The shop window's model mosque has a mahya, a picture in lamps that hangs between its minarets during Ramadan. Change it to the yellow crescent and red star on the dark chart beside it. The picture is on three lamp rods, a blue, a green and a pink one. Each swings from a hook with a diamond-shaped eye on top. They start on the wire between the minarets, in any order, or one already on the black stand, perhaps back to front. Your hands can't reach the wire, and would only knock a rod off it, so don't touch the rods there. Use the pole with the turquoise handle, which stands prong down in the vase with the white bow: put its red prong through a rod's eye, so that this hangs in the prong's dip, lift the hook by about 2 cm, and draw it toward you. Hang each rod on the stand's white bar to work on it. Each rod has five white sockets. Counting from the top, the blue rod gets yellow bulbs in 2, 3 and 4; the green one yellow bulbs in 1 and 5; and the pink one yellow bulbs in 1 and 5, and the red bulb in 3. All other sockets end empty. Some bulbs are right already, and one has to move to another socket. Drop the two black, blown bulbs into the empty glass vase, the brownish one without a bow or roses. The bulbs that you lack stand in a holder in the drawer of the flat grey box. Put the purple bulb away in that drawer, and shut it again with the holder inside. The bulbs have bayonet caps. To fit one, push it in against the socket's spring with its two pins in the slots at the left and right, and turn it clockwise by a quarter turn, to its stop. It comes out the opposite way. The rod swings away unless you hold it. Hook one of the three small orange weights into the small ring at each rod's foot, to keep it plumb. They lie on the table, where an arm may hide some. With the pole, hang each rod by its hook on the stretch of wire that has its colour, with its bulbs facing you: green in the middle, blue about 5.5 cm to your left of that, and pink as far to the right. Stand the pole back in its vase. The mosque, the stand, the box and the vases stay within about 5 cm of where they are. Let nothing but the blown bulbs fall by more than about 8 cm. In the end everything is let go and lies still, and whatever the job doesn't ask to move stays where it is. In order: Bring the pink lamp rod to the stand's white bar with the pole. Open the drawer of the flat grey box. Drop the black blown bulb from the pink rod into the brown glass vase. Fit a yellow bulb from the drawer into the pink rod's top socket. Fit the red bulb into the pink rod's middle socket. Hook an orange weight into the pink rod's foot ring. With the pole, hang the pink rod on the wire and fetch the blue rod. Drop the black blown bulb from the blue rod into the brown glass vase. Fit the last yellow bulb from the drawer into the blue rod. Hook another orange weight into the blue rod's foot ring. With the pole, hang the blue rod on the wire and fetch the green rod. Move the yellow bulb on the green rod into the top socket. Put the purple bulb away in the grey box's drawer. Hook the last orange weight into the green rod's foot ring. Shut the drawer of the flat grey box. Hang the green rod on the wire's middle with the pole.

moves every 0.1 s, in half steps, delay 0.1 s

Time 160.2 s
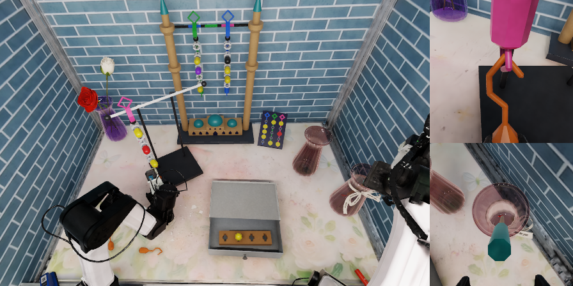C550 R604634328533578554583504444049 L438697372472530591593486533017

L478510496497494510500
L480510496498494508500
L480508496498492508500
L482508497498494508500
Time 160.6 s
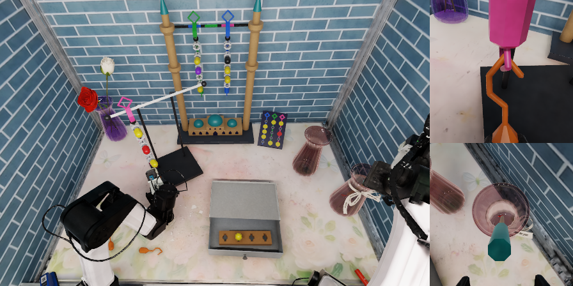C550 R604634328533578554583504444049 L438697372472530591594488533017

L482508497498494508500
L484508497498494506500
L489508497499496504500
L494504498
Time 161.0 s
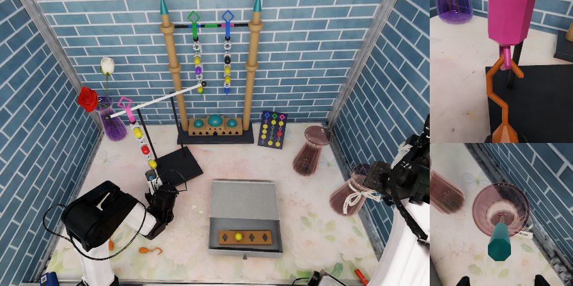C550 R604634328533578554583504444049 L436698371469530590593491535017

hold
hold
hold
hold
